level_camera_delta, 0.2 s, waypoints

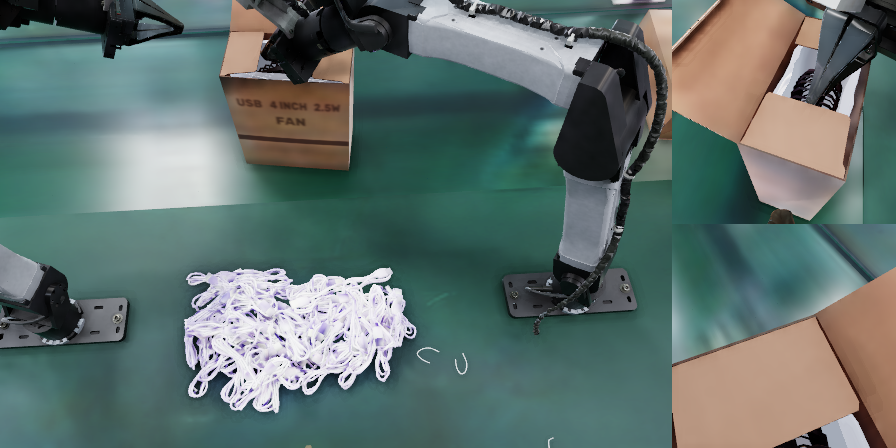R -106 569 544, -70 64 32, 42 1 91, 0. L -229 518 545, 83 51 22, 26 -1 -97, 0. Camera 809, -1 90 43, 100 2 0

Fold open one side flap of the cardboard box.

R487504501499500498500 L500501500500499500500
